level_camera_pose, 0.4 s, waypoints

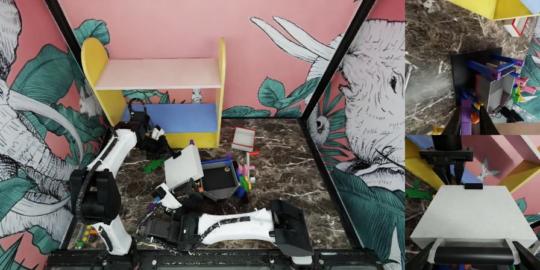R -73 661 311, -4 17 98, 77 -62 14, 84. L -137 703 479, 61 78 14, 77 -62 13, 20. Camera 878, 0 77 64, 100 0 0
R482665328496517598577438514084 L466676370561578514577438513020

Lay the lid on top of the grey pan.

R483665327495520598577439516043 L466676370560579514578438513019
